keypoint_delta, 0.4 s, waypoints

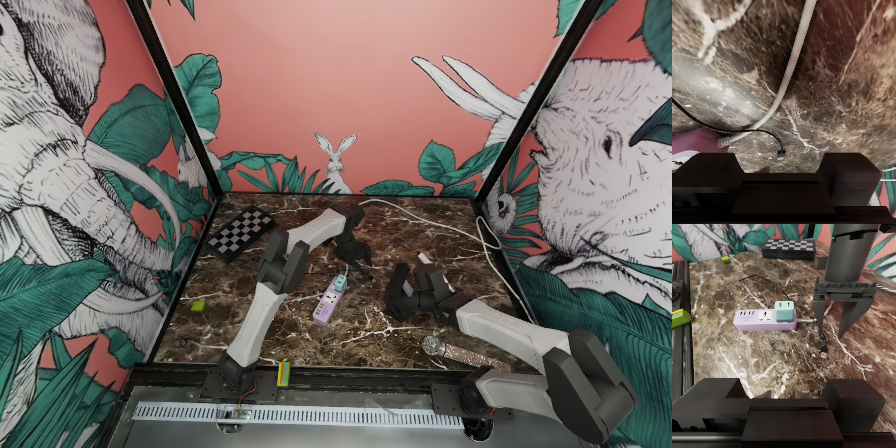R 168 794 347, -67 65 36, 48 2 88, 36. L 112 805 491, 33 94 -10, 67 -16 73, 37. Camera 852, 1 76 65, 100 -1 0

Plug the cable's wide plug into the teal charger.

R501500500501500504496499497 L498493497511494498503498493
